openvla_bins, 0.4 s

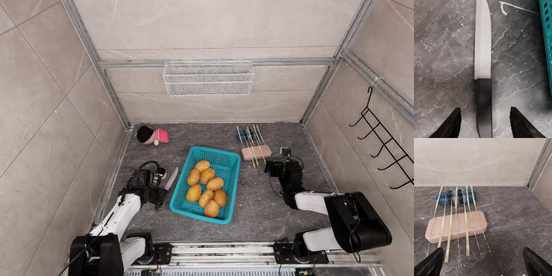R 342 104 900, 7 -53 85, 100 2 -7, 92. L -220 260 868, 17 26 95, 94 25 -24, 54. Camera 883, -1 -65 -76

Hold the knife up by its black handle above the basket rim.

128 128 128 128 128 128 255 131 130 135 128 128 128 148
